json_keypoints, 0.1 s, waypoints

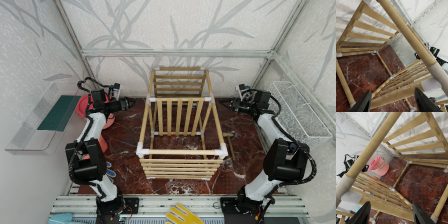R 443 -234 281, 48 86 -18, 52 -45 -73, 59. L 445 232 283, 47 -86 -18, -51 -44 74, 59. Camera -120 64 893, 63 -1 -78, 0 -100 1
{"right": {"points": [385.3, -336.9, 302.9, 422.3, -216.2, 310.1, 463.8, -251.7, 252.3]}, "left": {"points": [388.1, 335.9, 304.9, 424.5, 215.2, 312.2, 465.0, 249.7, 254.0]}}

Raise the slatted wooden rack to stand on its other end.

{"right": {"points": [359.9, -336.9, 253.7, 385.5, -213.5, 261.5, 448.8, -249.7, 232.9]}, "left": {"points": [362.0, 333.6, 257.7, 386.8, 210.2, 266.9, 450.2, 245.6, 237.2]}}
